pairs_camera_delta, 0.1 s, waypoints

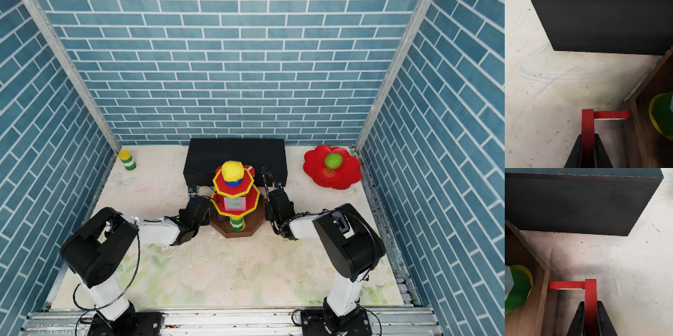R 90 139 984, -7 -18 98, 100 -6 7, 10. L -209 158 965, -7 -16 98, 100 -6 6, 10. Camera 890, 1 -64 -77

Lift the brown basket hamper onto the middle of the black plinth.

R: position x=+0 y=-7 z=-8 rotation rx=-0.2 ry=-0.8 rz=+0.4 grip=-10 | L: position x=+0 y=-9 z=-12 rotation rx=+0.8 ry=+0.7 rz=-0.7 grip=-10
